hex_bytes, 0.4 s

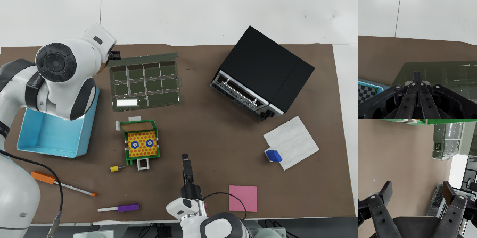R 33 762 -53, -11 62 78, -5 -78 62, 80. L -243 643 315, -6 88 47, 100 2 10, 0. Camera 877, 1 99 14, 100 -1 0

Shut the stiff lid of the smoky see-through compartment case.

8008008008008008001595438088647ED6C67FFFFF
